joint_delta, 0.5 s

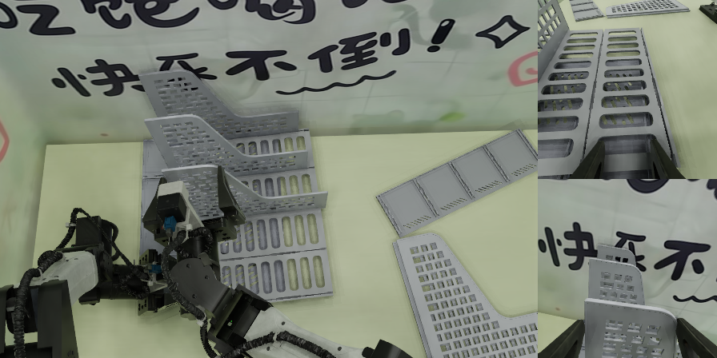R joints 55 99 56 42 52 -12, 371 72 253, 100 6 -1, 6 -98 21, 83. L joints 4 110 47 -34 64 98, 268 98 26, 1 -90 -43, -100 -1 -1, 40. Camera 56 -22 1050, 36 -2 -93, -5 -100 0

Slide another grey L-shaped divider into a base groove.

R509508517486501519488 L499504493508459497500
